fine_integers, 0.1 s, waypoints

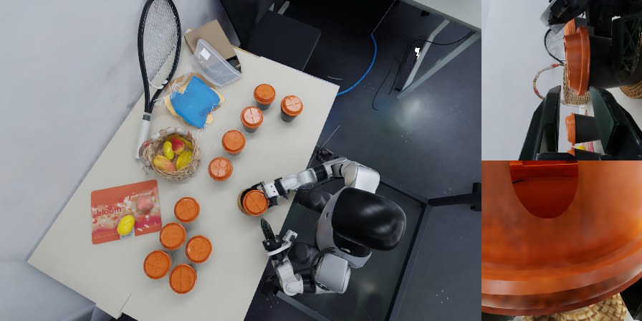R 273 28 36, 66 72 -19, 73 -68 -3, 68. L 207 79 98, 73 -69 1, 1 -1 -100, 25. Camera 277 126 955, 11 -24 -96, -91 -41 0
27260,2803,3568,-19221,-8158,-15616,6775,20693,7867,9835,-7434,17324,-17497,2537

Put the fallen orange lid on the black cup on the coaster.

27321,2820,3792,-19255,-8109,-15621,5898,20533,7866,9687,-7479,17416,-17480,2600
